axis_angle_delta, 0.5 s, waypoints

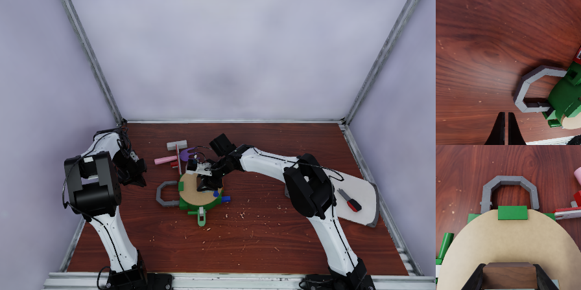R 337 137 74, -7 70 -71, 100 9 0, 46. L 335 352 77, -4 -26 -97, 36 -90 22, 5. Camera -155 47 862, 66 2 -75, 1 -100 -2

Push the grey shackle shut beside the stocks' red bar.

right position: -0.5 -0.1 0.1; rotation: 0.04 0.38 0.92 1.4; gripper: 0.0
left position: 0.0 0.0 0.0; gripper: 0.4
